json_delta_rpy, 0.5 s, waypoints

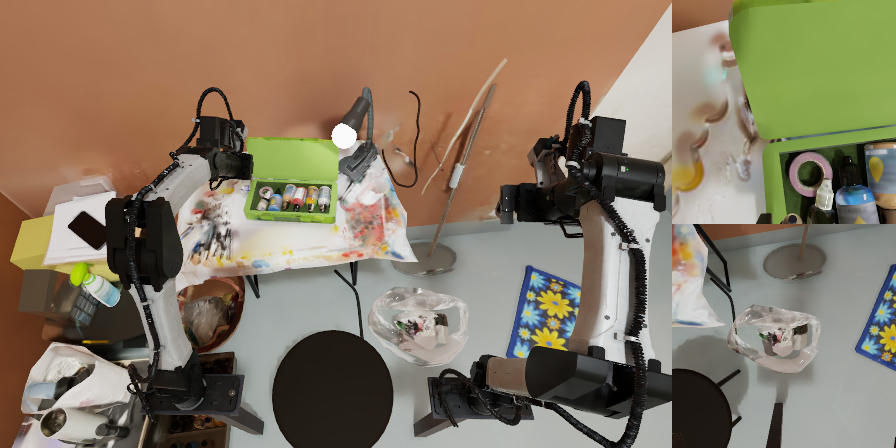R 274 -361 312, 47 -1 -88, -4 -100 -1, 94. L 550 254 144, 64 -15 -75, -17 -98 5, 18. Camera -136 -17 855, 57 2 -82, 2 -100 -2

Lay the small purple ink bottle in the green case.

{"right": {"position": {"x": -0.1, "y": 0.1, "z": 0.1}}, "left": {"position": {"x": 1.2, "y": -16.2, "z": -53.2}, "rotation": {"roll": 4.7, "pitch": 13.6, "yaw": 7.4}, "grip": 0.04}}
